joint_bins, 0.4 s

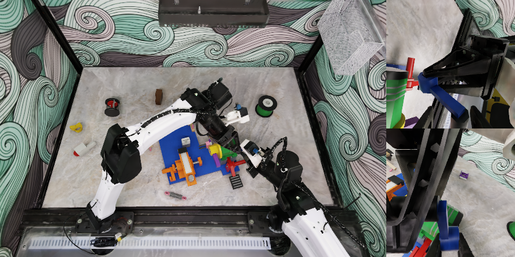R joints 17 27 13 -10 -19 -24, 223 -178 162, 74 57 -36, 66 -70 27, 19. L joints -49 124 115 -63 49 -6, 211 -144 198, -44 -65 -62, -60 -31 74, 44. Camera -90 0 890, 48 -1 -88, 0 -100 1

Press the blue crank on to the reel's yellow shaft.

128 128 128 128 128 128 0 128 127 127 129 128 128 123
